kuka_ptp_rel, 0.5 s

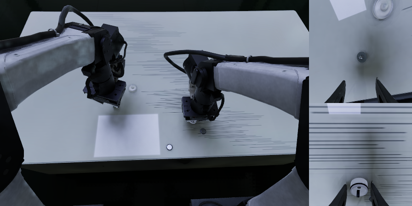R joints 15 104 61 -48 1 15, 290 -154 17, -2 -1 -100, 0 -100 1, 35. L joints -19 112 82 -62 0 0, 333 115 65, -2 1 -100, -32 -95 0, 46. Camera 64 0 561, 47 -4 -88, -5 -100 3

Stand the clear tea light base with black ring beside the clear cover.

R: GRIP(19.9)
L: PTP_REL {A1 -2.43, A2 0.69, A3 -1.43, A4 1.99, A5 0.09, A6 -35.34}
L: GRIP(44.9)
